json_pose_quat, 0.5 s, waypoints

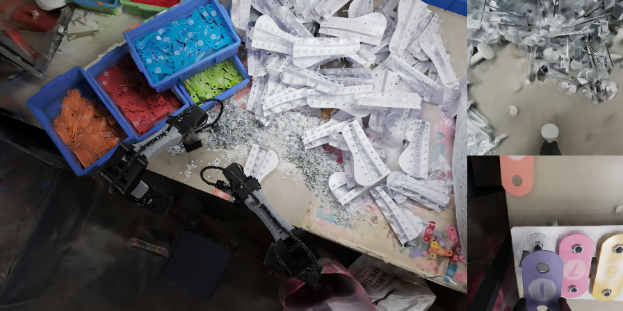R 152 -49 66, -2 -4 -100, 100 5 -3, 23. L 272 220 29, 8 -10 -99, -69 -72 1, 1. Camera 51 -40 1408, 16 7 -98, 41 -91 0
{"right": {"position": [0.152, -0.049, 0.066], "rotation": [0.005, 0.689, 0.724, -0.023], "gripper": 0.023}, "left": {"position": [0.272, 0.220, 0.029], "rotation": [0.030, 0.926, -0.372, 0.056], "gripper": 0.001}}

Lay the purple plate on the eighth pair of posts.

{"right": {"position": [0.150, -0.048, 0.066], "rotation": [0.006, 0.690, 0.724, -0.023], "gripper": 0.013}, "left": {"position": [0.273, 0.219, 0.020], "rotation": [0.030, 0.926, -0.372, 0.060], "gripper": 0.000}}
